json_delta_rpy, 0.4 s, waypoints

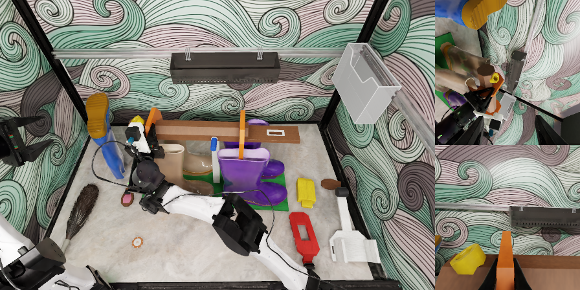R 399 157 345, 97 -6 25, -7 -100 4, 14. L 285 372 457, 82 -43 -37, 44 7 89, 57. Camera -127 -56 888, 64 1 -77, 0 -100 -1

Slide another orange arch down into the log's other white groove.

{"right": {"position": {"x": 0.9, "y": 1.0, "z": -7.4}, "rotation": {"roll": -0.2, "pitch": 0.5, "yaw": -0.1}, "grip": 0.00}, "left": {"position": {"x": -0.1, "y": -0.1, "z": 0.1}, "grip": 0.62}}
